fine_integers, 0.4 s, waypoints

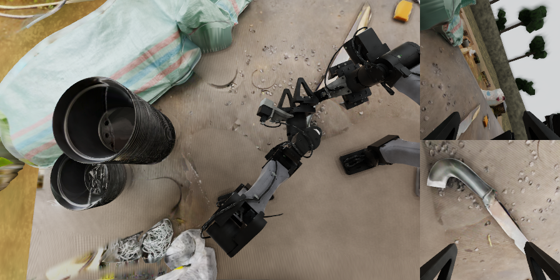R 236 -159 160, 14 15 -98, 99 5 15, 83. L 273 -18 232, 96 -28 -2, -9 -35 93, 77. Camera 75 188 944, 19 10 -98, -31 -94 -16
23611,-15949,15965,21430,22715,3186,8323,27258,-1796,23201,15602,7754,12606,7699

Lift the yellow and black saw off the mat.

22689,-13469,12286,16598,26609,1534,8276,27165,-1234,25341,14015,8420,12641,7638
